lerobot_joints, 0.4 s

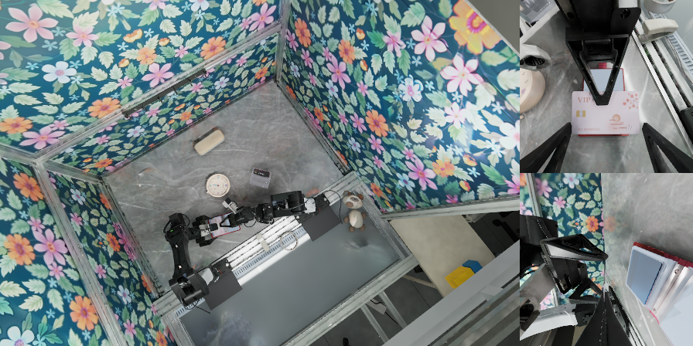R joints 65 113 36 66 -10 87, 176 131 83, 25 94 -21, -5 -21 -98, 0. L joints -5 85 48 -62 40 106, 184 180 83, -18 -62 -76, -95 31 -2, 94. Camera 51 -19 1388, 18 -12 -98, -54 -84 0
{"right_j1.pos": 64.8, "right_j2.pos": 113.4, "right_j3.pos": 35.9, "right_j4.pos": 65.9, "right_j5.pos": -10.4, "right_j6.pos": 86.9, "right_grip.pos": 1, "left_j1.pos": -5.0, "left_j2.pos": 84.7, "left_j3.pos": 47.8, "left_j4.pos": -61.8, "left_j5.pos": 39.7, "left_j6.pos": 105.7, "left_grip.pos": 99}

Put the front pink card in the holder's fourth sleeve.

{"right_j1.pos": 64.8, "right_j2.pos": 113.4, "right_j3.pos": 35.9, "right_j4.pos": 66.0, "right_j5.pos": -10.5, "right_j6.pos": 86.9, "right_grip.pos": 0, "left_j1.pos": -4.9, "left_j2.pos": 84.4, "left_j3.pos": 47.5, "left_j4.pos": -61.4, "left_j5.pos": 39.9, "left_j6.pos": 106.0, "left_grip.pos": 89}
